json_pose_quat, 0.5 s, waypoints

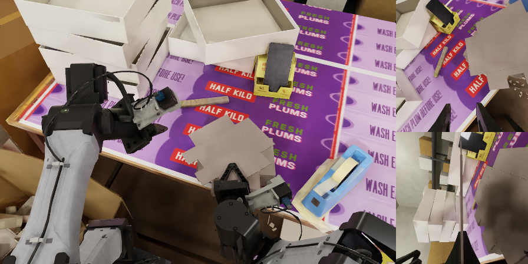R 241 55 142, 94 31 -13, -5 -26 -97, 1. L 249 228 215, 68 -37 -63, -67 -67 -32, 32. Camera -118 1 764, 55 21 -81, 35 -94 0
{"right": {"position": [0.241, 0.055, 0.142], "rotation": [0.486, -0.656, 0.368, -0.445], "gripper": 0.001}, "left": {"position": [0.249, 0.228, 0.215], "rotation": [0.016, 0.807, -0.405, 0.429], "gripper": 0.032}}

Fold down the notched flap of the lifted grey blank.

{"right": {"position": [0.281, 0.058, 0.168], "rotation": [0.524, -0.739, 0.124, -0.405], "gripper": 0.000}, "left": {"position": [0.242, 0.194, 0.188], "rotation": [0.025, 0.668, -0.559, 0.490], "gripper": 0.013}}
